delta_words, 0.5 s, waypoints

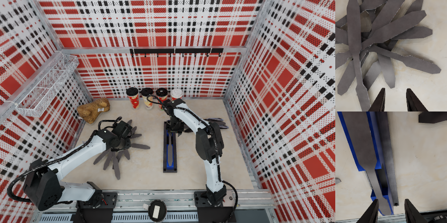R 41 761 456, 2 100 -7, 99 -3 -13, 37. L -259 766 390, -6 92 38, 96 -4 27, 29. Camera 883, 0 76 64, 100 1 0

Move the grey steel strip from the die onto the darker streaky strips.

R left 29 down 24 near 8 tipaway 3 ccw 8 tipleft 1 open 1 L left 59 down 9 near 13 tipaway 2 ccw 1 tipright 4 close 1
